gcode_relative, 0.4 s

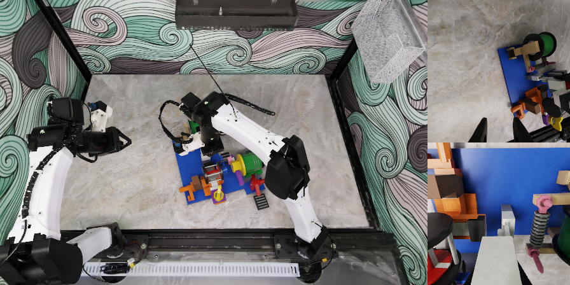R 292 9 126, -1 2 -100, 96 28 -1, 28. L 270 265 222, 42 -41 -81, 0 -89 45, 29. Camera -90 0 890, 48 -1 -88, 0 -100 1

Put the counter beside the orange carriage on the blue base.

T1 G91 G1 X0.3 Y0.3 Z-3.9 A0.1 B0.0 C0.1 S0.0
T2 G91 G1 X0.0 Y0.0 Z0.0 A0.0 B0.0 C0.0 S29.3
